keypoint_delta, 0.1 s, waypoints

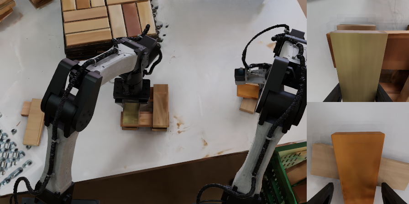R 334 1083 676, -17 98 8, 13 -6 99, 70. L -63 1067 625, -5 100 -2, 100 4 -3, 46. Camera 1112, 0 86 51, 100 0 0

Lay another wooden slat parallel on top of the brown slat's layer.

R499499499506499542495503462 L499500498526501503478499505
